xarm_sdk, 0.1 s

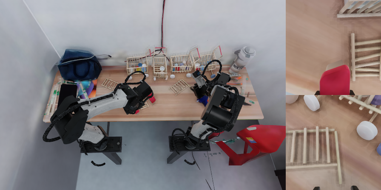R 316 -289 49, 63 35 -69, 56 -83 9, 31. L 185 60 66, 28 -1 -96, 45 -88 14, 26. Camera -193 18 894, 48 -1 -88, -1 -100 0
right.set_servo_cartesian([316.4, -289.4, 48.9, 172.8, -45.7, 39.2])
right.set_gripper_position(285)
left.set_servo_cartesian([184.8, 59.9, 65.7, 171.7, -14.2, 29.4])
left.set_gripper_position(237)

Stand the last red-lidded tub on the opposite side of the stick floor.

right.set_servo_cartesian([324.9, -290.8, 53.2, 171.0, -49.7, 43.1])
right.set_gripper_position(281)
left.set_servo_cartesian([190.6, 55.9, 76.1, 170.4, -15.7, 30.7])
left.set_gripper_position(141)
